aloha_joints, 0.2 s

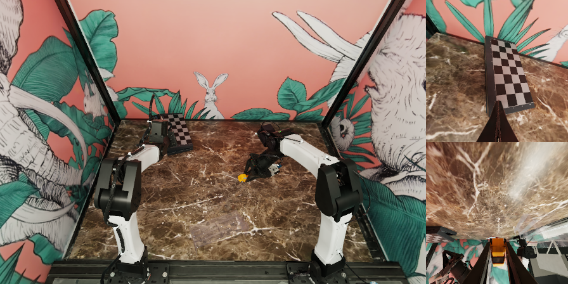R joints 21 113 90 -64 -32 96, 329 -85 106, -14 52 -84, -97 -25 1, 25. L joints -6 110 73 -1 -6 -19, 528 266 112, 78 3 -63, 19 -96 19, 0. Camera -124 67 878, 64 -1 -77, 0 -100 2
[-0.103, 1.926, 1.266, -0.019, -0.112, -0.334, 0.00, 0.365, 1.979, 1.579, -1.119, -0.566, 1.684, 0.27]

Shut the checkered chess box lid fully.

[-0.071, 2.025, 1.410, -0.173, -0.033, -0.063, 0.00, 0.365, 1.979, 1.579, -1.119, -0.566, 1.684, 0.22]
